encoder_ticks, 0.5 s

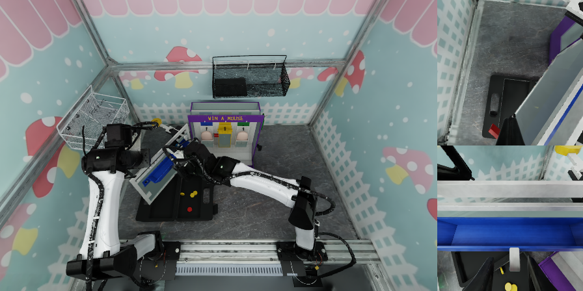R joints 64 111 104 -24 4 2, 267 204 268, 44 74 -52, 86 -51 -1, 34. L joints 5 68 89 -76 -1 0, 266 333 303, 56 6 -82, 11 -99 0, 0. Camera -126 37 881, 62 1 -78, 0 -100 -1
2773,3315,3234,1773,2091,2074,34,2106,2825,3057,1187,2042,2046,0

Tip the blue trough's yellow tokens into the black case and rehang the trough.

2775,3249,3190,1719,2102,2082,34,2106,2826,3058,1196,2036,2047,0
